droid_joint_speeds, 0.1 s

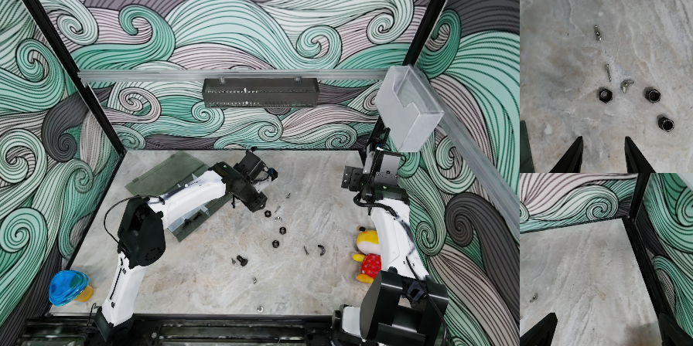R joints -14 78 66 -27 -3 -2, 400 -400 245, 76 -15 -64, -20 -98 0, 92. L joints -42 129 115 -51 4 8, 388 -70 120, 25 -35 -90, -79 -61 2, 38. Camera -109 -85 866, 64 1 -76, 1 -100 -1

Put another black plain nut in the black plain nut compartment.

[0.00, 0.00, 0.00, 0.00, 0.00, 0.00, 0.00, -0.01, 0.08, -0.15, 0.26, -0.07, -0.01, 0.58]
